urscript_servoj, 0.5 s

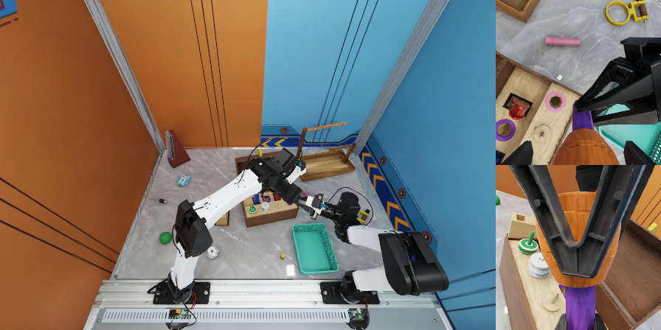R joints 5 80 21 51 -59 -35, 296 -135 163, 43 90 -9, 82 -35 45, 19. L joints -51 114 116 -59 10 -3, 297 -100 218, 20 -52 -83, -79 -59 18, 71. Camera -127 59 879, 65 1 -76, 0 -100 -1
servoj([0.0835, 1.4049, 0.3645, 0.8845, -1.0270, -0.6157]) # right
rq_move(202) # right
servoj([-0.8923, 1.9888, 2.0233, -1.0291, 0.1739, -0.0531]) # left
rq_move(61) # left

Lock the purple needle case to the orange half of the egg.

servoj([0.0715, 1.4156, 0.3609, 0.8835, -1.0022, -0.6097]) # right
rq_move(255) # right
servoj([-0.8755, 1.9600, 2.0554, -1.0985, 0.1837, -0.0397]) # left
rq_move(58) # left
